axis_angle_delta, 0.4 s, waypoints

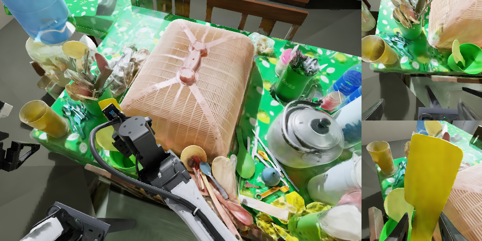R 326 224 261, 44 78 -44, 89 -45 10, 37. L 178 423 314, 56 -1 -83, 0 -100 1, 92. Camera 153 -18 768, 43 16 -89, 34 -94 0

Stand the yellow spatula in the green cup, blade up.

right position: -1.0 1.0 -0.3; rotation: 0.37 -0.10 0.92 2.3; gripper: 3.4
left gripper: 9.2
